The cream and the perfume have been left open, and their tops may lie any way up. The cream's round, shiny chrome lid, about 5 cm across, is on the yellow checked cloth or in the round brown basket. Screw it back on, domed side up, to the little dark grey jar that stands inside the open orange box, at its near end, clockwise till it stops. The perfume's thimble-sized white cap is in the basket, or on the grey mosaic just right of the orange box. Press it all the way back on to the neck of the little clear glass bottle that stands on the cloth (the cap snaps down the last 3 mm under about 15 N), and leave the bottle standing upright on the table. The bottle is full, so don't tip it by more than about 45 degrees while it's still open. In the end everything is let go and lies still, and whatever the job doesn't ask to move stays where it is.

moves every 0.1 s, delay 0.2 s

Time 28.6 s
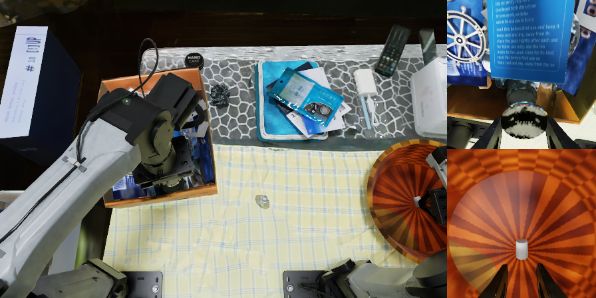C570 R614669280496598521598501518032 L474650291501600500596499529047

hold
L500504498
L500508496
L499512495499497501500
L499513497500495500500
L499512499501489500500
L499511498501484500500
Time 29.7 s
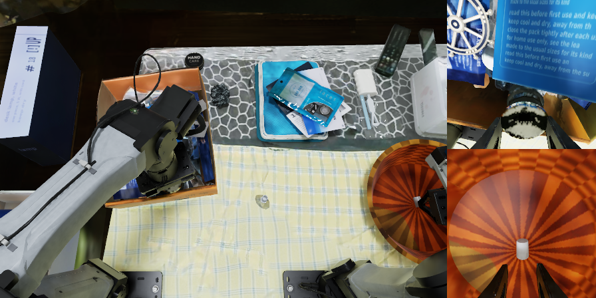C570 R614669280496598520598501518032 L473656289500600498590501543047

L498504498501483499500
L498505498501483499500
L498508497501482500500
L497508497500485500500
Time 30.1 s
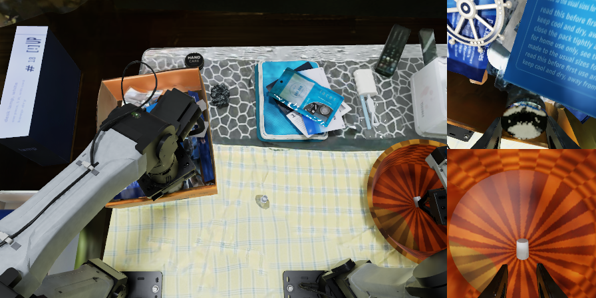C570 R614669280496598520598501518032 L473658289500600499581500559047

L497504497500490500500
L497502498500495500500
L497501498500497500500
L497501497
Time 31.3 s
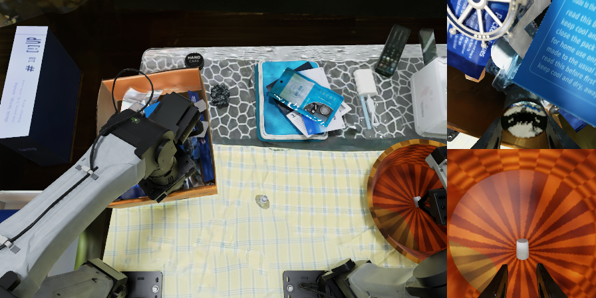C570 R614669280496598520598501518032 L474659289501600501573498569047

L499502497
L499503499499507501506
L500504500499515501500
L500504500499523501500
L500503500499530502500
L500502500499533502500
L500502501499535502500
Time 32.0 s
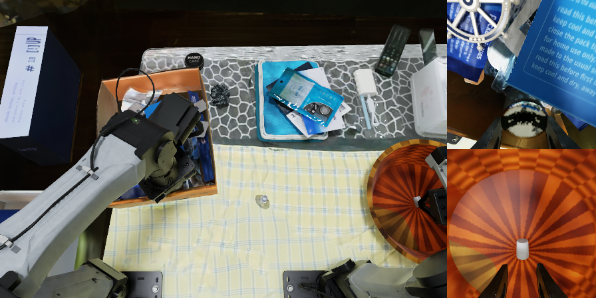C570 R614669280496598520598501518032 L474660289502600501578498562047

L500502501499536502500
L500502501499537502500
L499502501500537502500
L499501501500537502500
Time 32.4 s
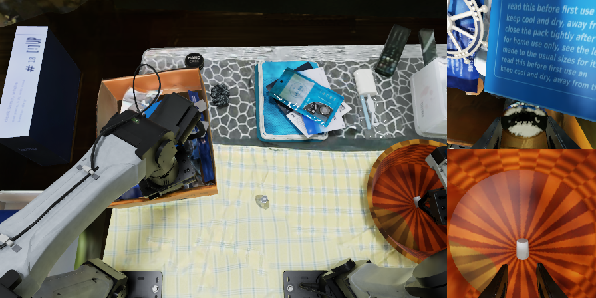C570 R614669280496598520598501518032 L474660289502600501592498540047

L499501501499537502500
L500501501499538502500
L500501501500537502500
L500501501500537502500
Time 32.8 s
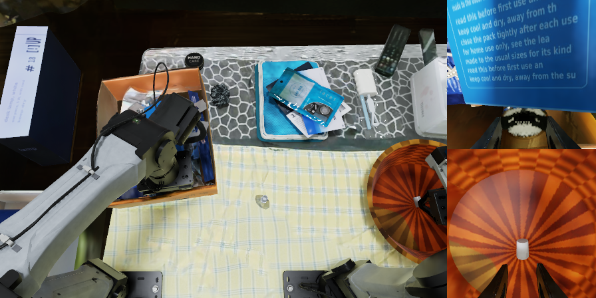C570 R614669280496598520598501518032 L474660289502600501599498512047

L499501501500537502500
L499501501500538502500
L499501501499529502500
L499501501499521501500
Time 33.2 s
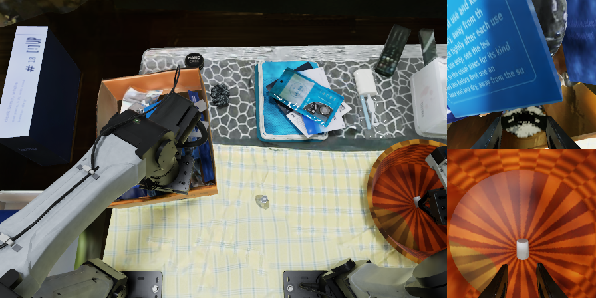C570 R614669280496598521598501518032 L474660289502600500598499483047

L499501501499514501500
L500501500499511501500
L500501500499509501500
L500501500499508501500
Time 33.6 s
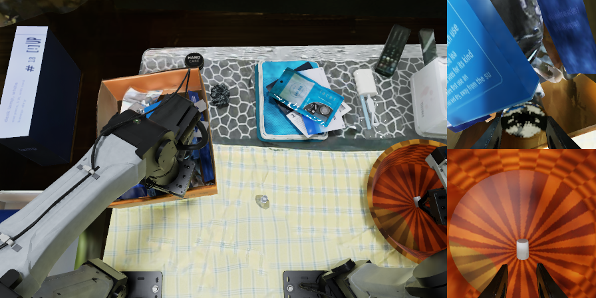C570 R614669280496598521598501518032 L474660289502600500595499468047

L500501500499507501500
L500501500499505501500
L500501500499505501500
L500501500499500501514
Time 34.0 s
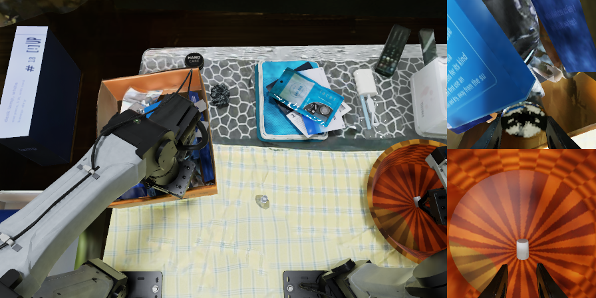C570 R614669280496598521598501518032 L474660289501600500594499465047

L500500500499495501512
L501496500499491500506
L504493500499487499500
L504492501499481498507
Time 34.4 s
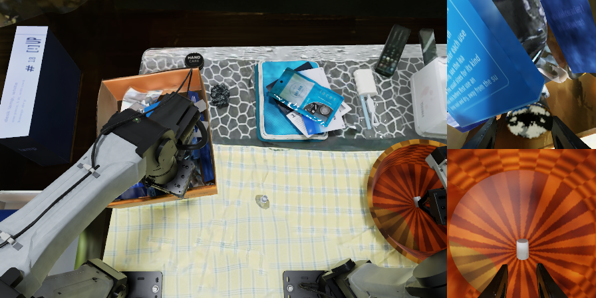C570 R614669280496598521598501518032 L473660290499600501594501466058

L504491502500476498507
L505491503501472497500
L506492504502469496500
L506492505503468496500
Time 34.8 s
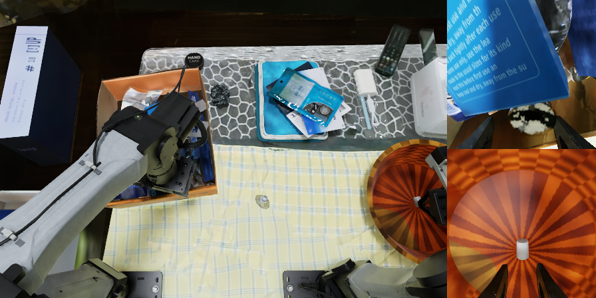C570 R614669280496598521598501518032 L472660289497600498598503481064

L506492505504467496500
L506493507505467496500
L506493507505467497500
L505494508505467497495
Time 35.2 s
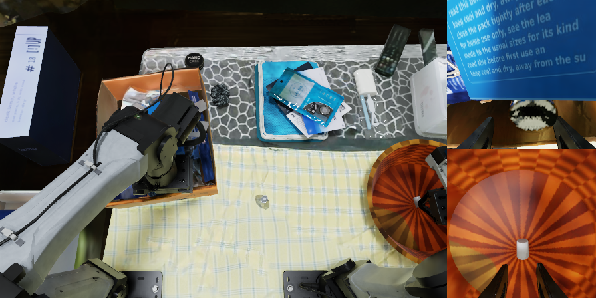C570 R614669280496598521598501518032 L472660287497600495600503508064

L504496508505466497495
L503498508506466498495
L501499508506466499500
L501499506505474499500
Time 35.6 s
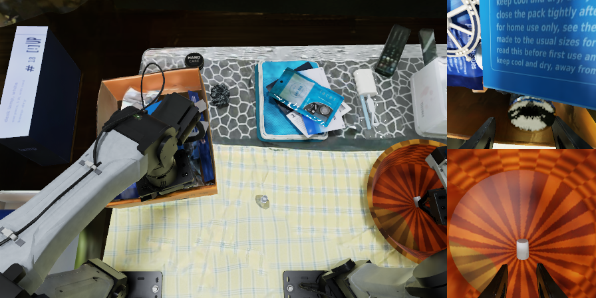C570 R614669280496598521598501518032 L473660287500600495593502536060

L502499504503482499500
L502499502502489498500
L503499502502492498500
L503499501502494497500
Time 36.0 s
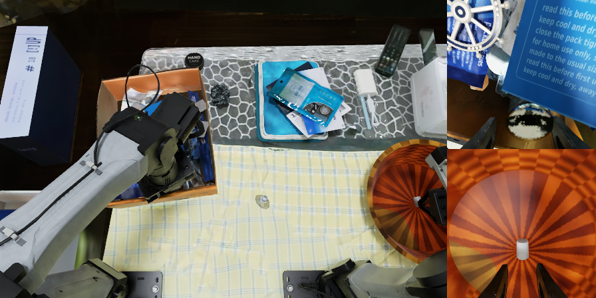C570 R614669280496598521598501518032 L472660289498600499584502554059

L503499501502494497500
L503498501501495497500
L503498501501495497500
L503498500501496497500
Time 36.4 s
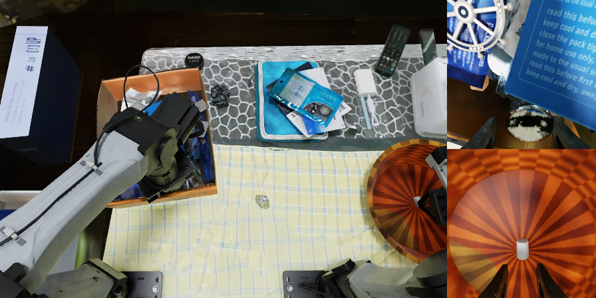C570 R614669280496598521598501518032 L472660289498600499583502556058

L503498500501497497500
L503498500500498498500
L504498500
L504498500
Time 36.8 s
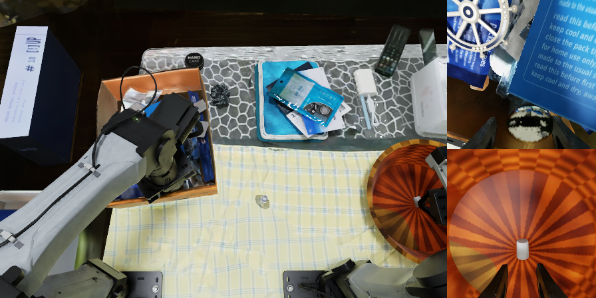C570 R614669280496598521598501518032 L472660289498600500581501559058

L504498500
L504498500
L504498500500500498495
L504498501500500498495
L503499501500501499492
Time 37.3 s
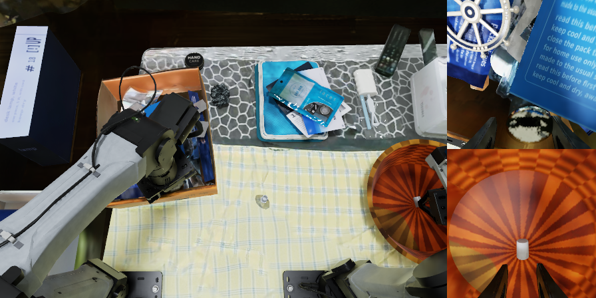C570 R614669280496598521598501518032 L472660289499600500580501560057

L501499501500502500492
L499499502501510501492
L497500502501519502492
L498500502501526502492
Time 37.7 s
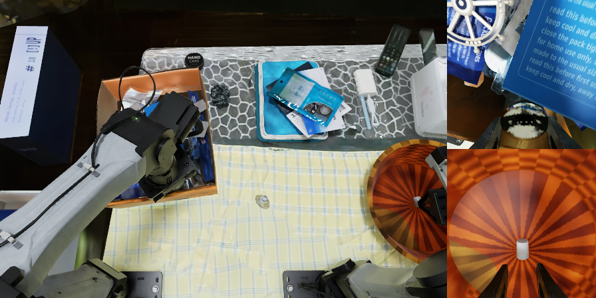C570 R614669280496598521598501518032 L473660289502600500580499561048

L498500502501529502495
L498500502501530502506
L498500502501531502500
L498500502501532502500
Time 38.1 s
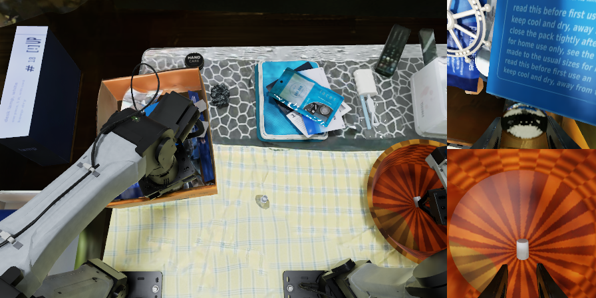C570 R614669280496598521598501518032 L474660289502600500590498543047

L498501502501532502500
L498500502501536503500
L498500502502537503500
L499500502502536503500
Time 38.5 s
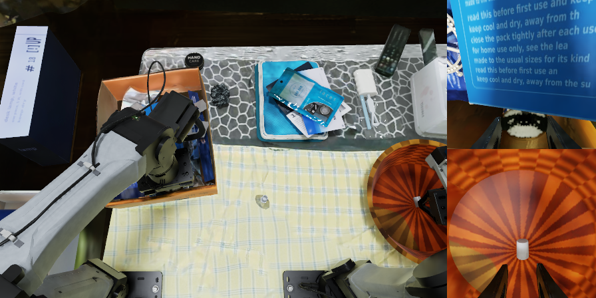C570 R614669280496598521598501518032 L474660289502600499598498520047

L499500501502536503500
L498500501502528502500
L498500501502520502500
L498499501502513502500
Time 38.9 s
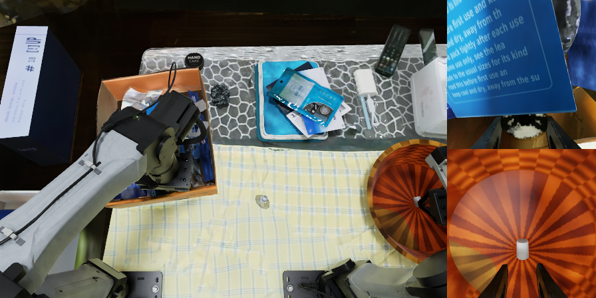C570 R614669280496598521598501518032 L474660290502600499600498491047

L498499501502509502500
L498499501502508502500
L498499501502507502500
L498499501502506502500
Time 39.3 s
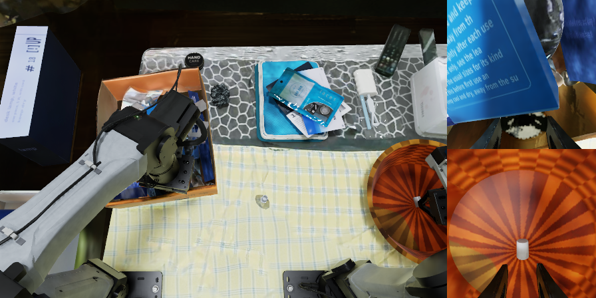C570 R614669280496598521598501518032 L474660290502600498598498482047

L498499501502503502500
L498499501
L498499501
L498499501
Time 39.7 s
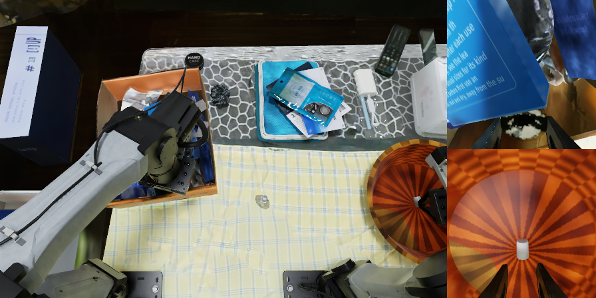C570 R614669280496598521598501518032 L474660290501600499597499476047

L498500501
hold
L499500501500504501490
L499500501500510501490
L499500501501510500490
L499500501501508500490
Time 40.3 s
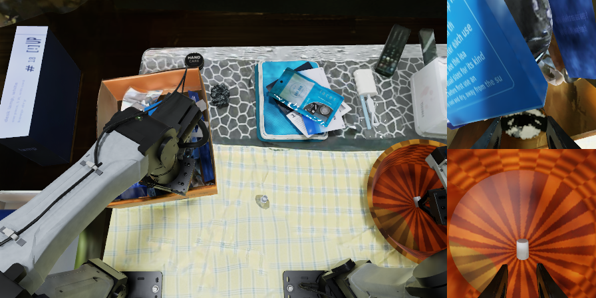C570 R614669280496598521598501518032 L474660290501600499597499474047

L499500501500505501490
L499500501500503501490
hold
hold
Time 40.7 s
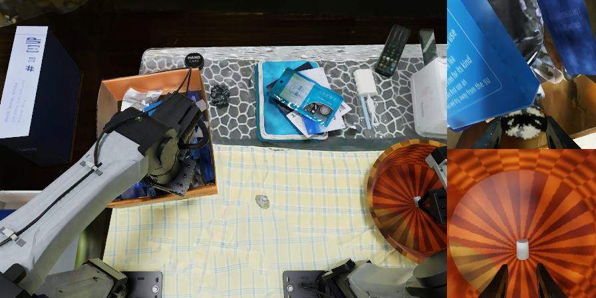C570 R614669280496598521598501518032 L474660290501600499595499468047

L499500501500506501490
L499500500500511501490
L499500501500510501490
L499500501500507500490
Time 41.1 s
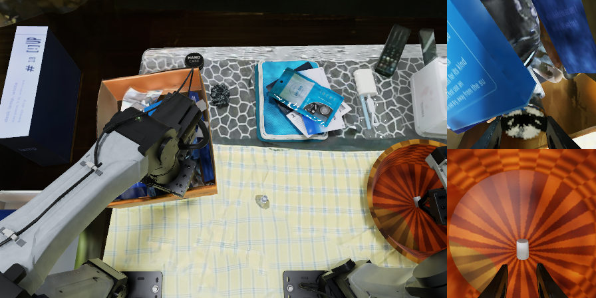C570 R614669280496598521598501518032 L474660290501600499594499465047

L499499501500504500490
L499500500500504500490
L500500500500502500514
L500500500500500500512
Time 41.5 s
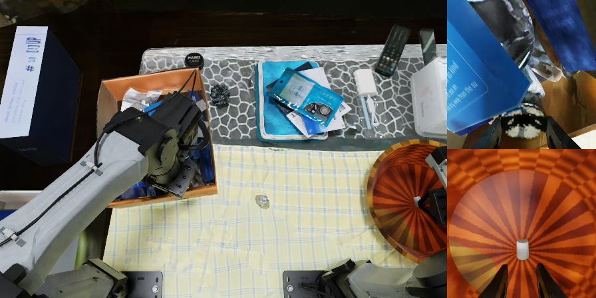C570 R614669280496598521598501518032 L475660290501600499592499461047

L500497500500494500507
L502494498498488498500
L502493498498481498507
L502492500499476498507
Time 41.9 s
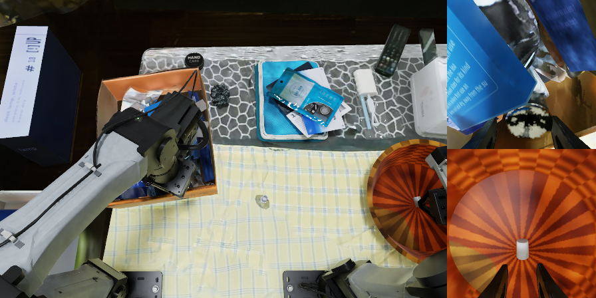C570 R614669280496598521598501518032 L473660290499600501592502461058

L503495500500472497500
L505496500500470496500
L505497502500469496500
L505499504501469496500
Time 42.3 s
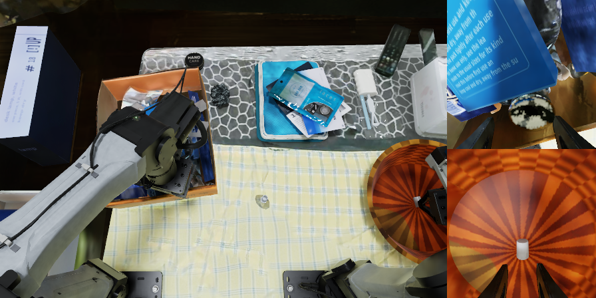C570 R614669280496598521598501518032 L472658289497600499597503477064

L505501505501469497494
L505503505501469497494
L505504504501468497500
L503506504501468498500
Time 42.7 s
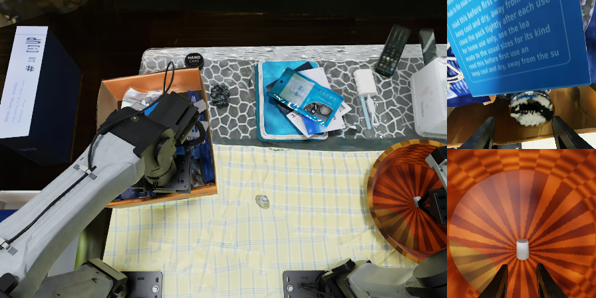C570 R614669280496598521598501518032 L472658288498600498600502501060

L502507505501475499500
L502507505501483499500
L502506505501488499500
L502506504501491499500
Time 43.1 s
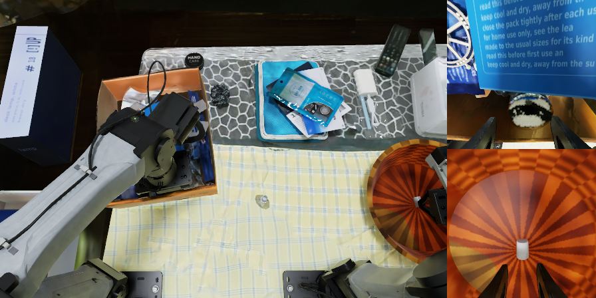C570 R614669280496598521598501518032 L473659288499600498597501523059

L502505504500493499500
L501505504500494499500
L502505504500494499500
L502505503500495499500
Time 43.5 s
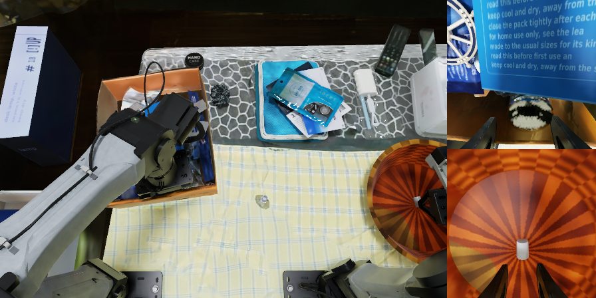C570 R614669280496598521598501518032 L473659288500600499596501527059

L500504501499496500500
L500503500
L500502500
hold
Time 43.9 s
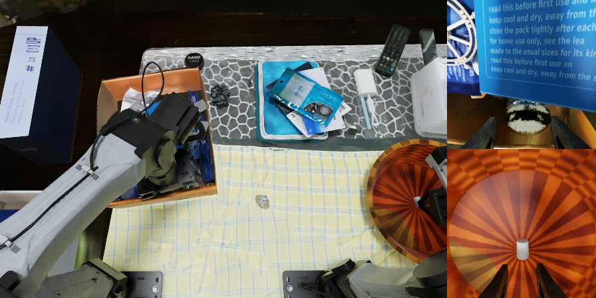C570 R614669280496598521598501518032 L473660289500600500595500531059

hold
L500500501500500500495
L501500501500501500495
L501500501500501500492
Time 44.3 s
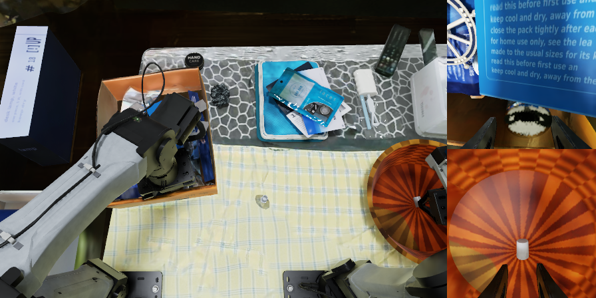C570 R614669280496598521598501518032 L473660289500600499595501532058

L501499502500501500492
L500499501500508500492
L499499502501516501492
L499499502501523501493
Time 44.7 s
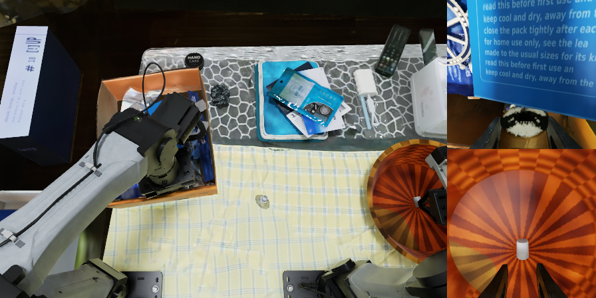C570 R614669280496598521598501518032 L474660289501600499595499531048

L499499501501527501495
L499499501501529501495
L499499501501530501506
L500499501501530501500
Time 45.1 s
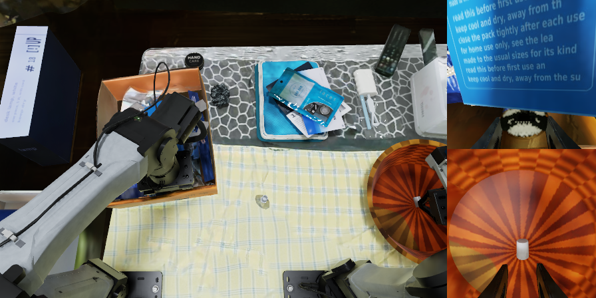C570 R614669280496598521598501518032 L474660289501600499599499513047

L500499501501530501500
L500499501501523501500
L500499501501516501500
L500499501501510501500
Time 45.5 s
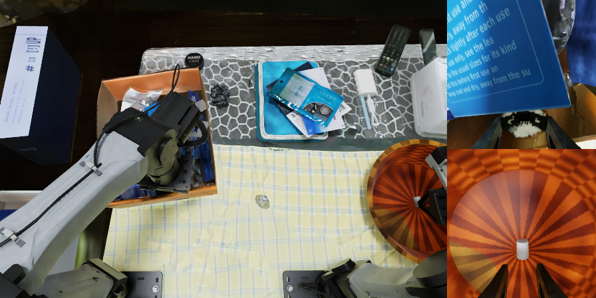C570 R614669280496598521598501518032 L474660289501600498599499487047

L499499501501506501500
L500499501501505501500
L500499501501510501490
L500499500501515501490
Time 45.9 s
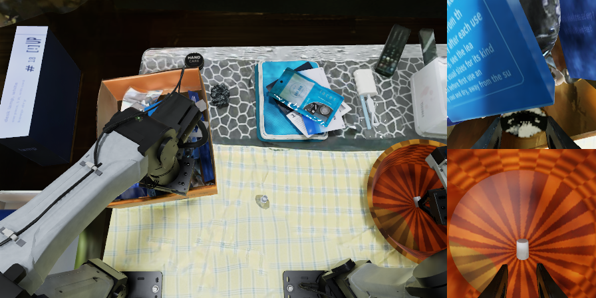C570 R614669280496598521598501518032 L474660289501600498598499480047

L500499501501513501490
L500499501501509501490
L500499501501506501490
L500499501501505501490
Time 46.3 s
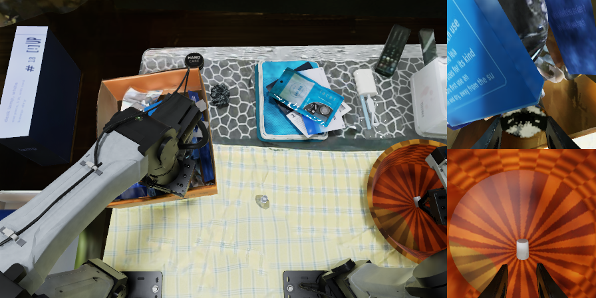C570 R614669280496598521598501518032 L474660289501600498596499471046

L500499501501504501490
L500500500501502501514
L500500500501500501512
L500496500500492500508
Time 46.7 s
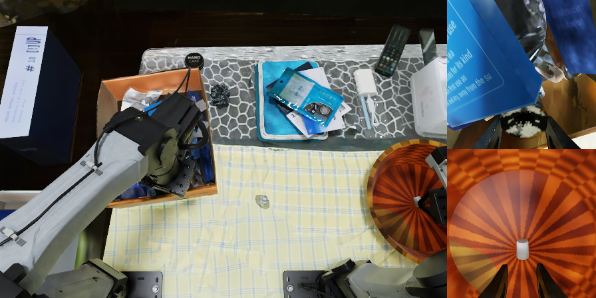C570 R614669280496598521598501518032 L474660289500600498595499470048

L502493498499485498500
L503491500500477498507
L503490500500472497507
L504491501500468497500
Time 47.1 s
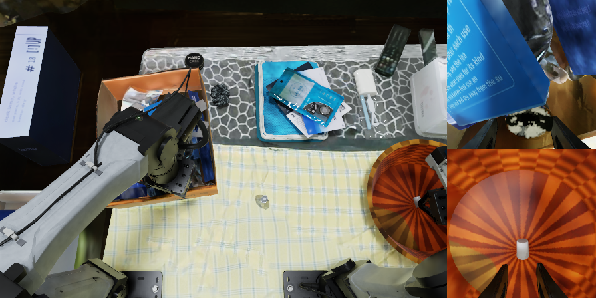C570 R614669280496598521598501518032 L473660290498600499596502471059

L505492502501466497500
L505493501501466497500
L504494500501465497500
L504494500501465496500
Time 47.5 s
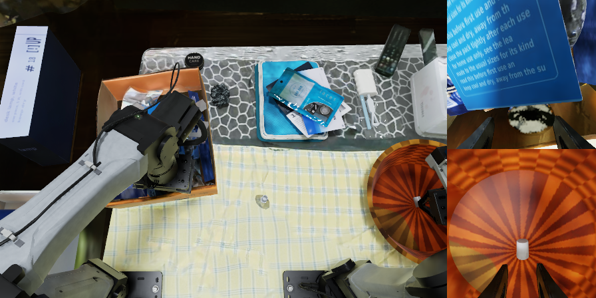C570 R614669280496598521598501518032 L472659289497600499600503494064

L504495500501465496500
L504497499501465496494
L503498499501464496494
L503500498501464497500
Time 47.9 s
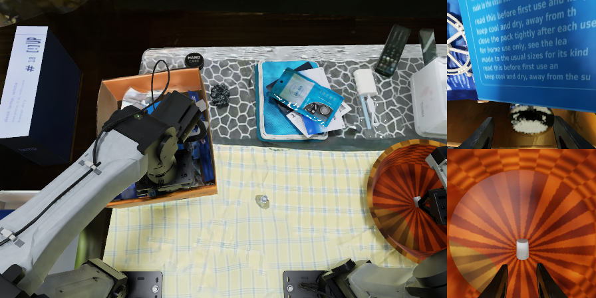C570 R614669280496598521598501518032 L472659289497600499598503521063

L502501498501464497500
L501502498500472498500
L501502497500481498500
L501502498500487498500
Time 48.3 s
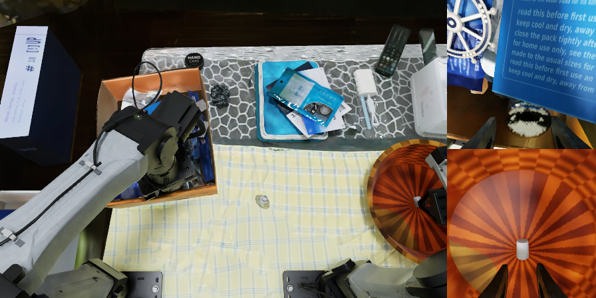C570 R614669280496598521598501518032 L473660289498600499588502547059

L501501498500490498500
L501501497500491498500
L501501497500492498500
L501500497500493498500
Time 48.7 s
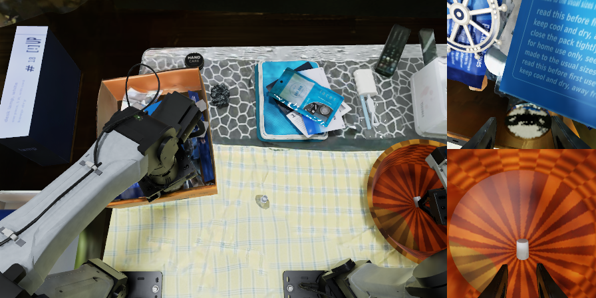C570 R614669280496598521598501518032 L473660289499600499584502554059

L501499498500494498500
L501499498500496498500
L501500498499497499500
hold
